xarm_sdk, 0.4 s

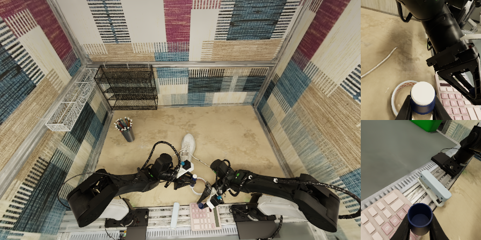R 30 -47 99, -49 77 -40, 72 62 30, 24. L 133 -17 120, -10 -93 -35, -97 2 23, 25. Camera -116 47 879, 64 -2 -77, -4 -100 -1
right.set_servo_cartesian([29.6, -47.5, 98.8, 143.6, -59.9, 163.1])
right.set_gripper_position(217)
left.set_servo_cartesian([132.6, -17.3, 120.1, 146.4, -65.2, -60.2])
left.set_gripper_position(226)

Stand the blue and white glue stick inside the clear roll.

right.set_servo_cartesian([-6.8, -68.5, 74.5, 172.5, -67.5, 140.1])
right.set_gripper_position(120)
left.set_servo_cartesian([134.9, -39.5, 112.0, 168.1, -70.2, -82.8])
left.set_gripper_position(123)
